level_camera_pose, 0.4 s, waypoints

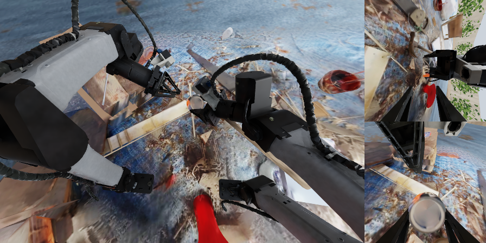R 43 387 218, -70 54 47, 53 -4 85, 60. L -37 350 243, 84 51 -21, 43 -85 -31, 44. Camera 554, -3 93 37, 100 3 0
R511597305430554547553496585060 L491588311584551479543415469044

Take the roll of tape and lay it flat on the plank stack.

R511597305431555547554496584020 L498591309584551479543416468045
